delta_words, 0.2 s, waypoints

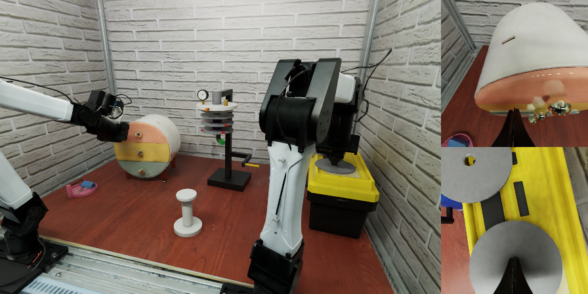R 337 269 650, 24 88 40, 86 0 -51, 0. L -369 258 874, 10 51 86, 99 0 -12, 0. Camera 462, 0 32 95, 100 0 0

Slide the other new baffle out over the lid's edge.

R left 19 down 2 away 7 cw 2 L right 0 tipaway 0
